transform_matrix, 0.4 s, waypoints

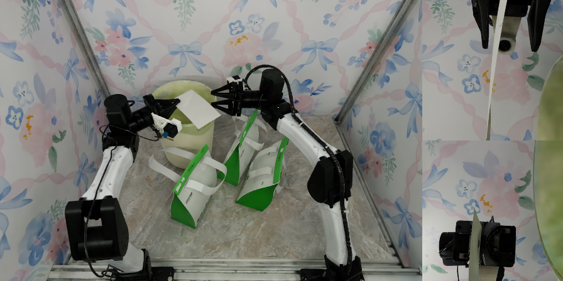R 467 78 378, 1 100 0, 0 0 -100, 47. L 430 202 393, 60 -80 2, -3 -5 -100, 0. Camera -143 84 899, 64 1 -77, 1 -100 0
right matrix: 1.000 -0.001 0.011 0.467 -0.011 -0.003 1.000 0.078 -0.001 -1.000 -0.003 0.378; gripper: 0.047
left matrix: -0.800 -0.033 0.599 0.430 -0.597 -0.052 -0.800 0.202 0.057 -0.998 0.022 0.393; gripper: 0.000

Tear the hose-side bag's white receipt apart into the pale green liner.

right matrix: 1.000 -0.011 0.003 0.461 -0.003 -0.003 1.000 0.082 -0.011 -1.000 -0.003 0.380; gripper: 0.046
left matrix: -0.790 -0.065 0.610 0.438 -0.607 -0.054 -0.793 0.207 0.084 -0.996 0.003 0.381
